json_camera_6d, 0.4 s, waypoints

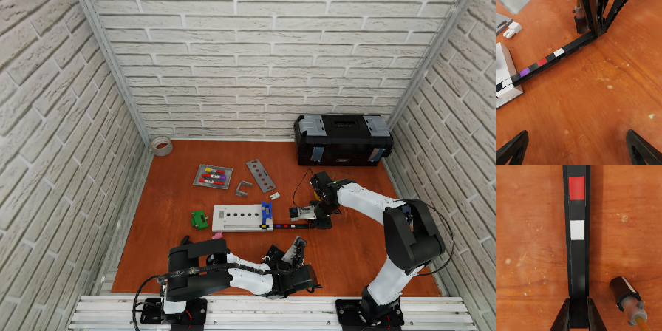R 240 225 923, -20 63 75, -1 -77 64, 16. L 140 314 850, 28 -15 95, 85 49 -18, 94. Camera 895, 1 -62 -78
{"right": {"position": [0.240, 0.225, 0.923], "rotation": [-0.980, -0.122, -0.155, -0.005, -0.768, 0.640], "gripper": 0.016}, "left": {"position": [0.140, 0.314, 0.850], "rotation": [0.442, -0.858, -0.263, 0.852, 0.493, -0.175], "gripper": 0.094}}

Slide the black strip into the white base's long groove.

{"right": {"position": [0.238, 0.225, 0.923], "rotation": [-0.979, -0.115, -0.171, -0.020, -0.770, 0.638], "gripper": 0.013}, "left": {"position": [0.090, 0.284, 0.852], "rotation": [0.563, -0.789, -0.247, 0.740, 0.614, -0.275], "gripper": 0.064}}
